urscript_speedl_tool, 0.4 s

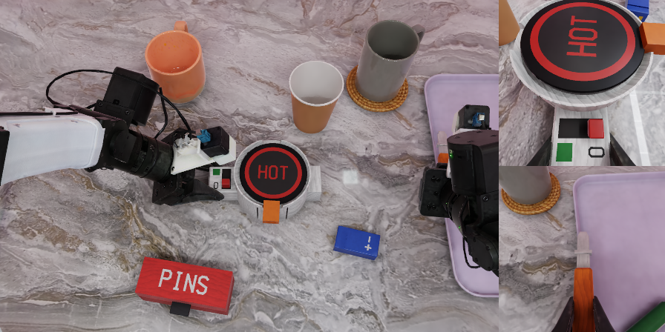R 272 664 312, 12 73 67, 99 -5 -12, 17. L -70 699 322, 74 67 -1, 0 -1 -100, 44. Camera 723, -2 89 45, 100 2 0

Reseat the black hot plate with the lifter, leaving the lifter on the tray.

speedl(in_tool([0.022, 0.079, 0.051, -0.01, 0.06, 0.01]), a=5) # right
rq_move(255) # right
speedl(in_tool([0.000, 0.000, 0.000, 0.00, 0.00, 0.00]), a=5) # left
rq_move(255) # left
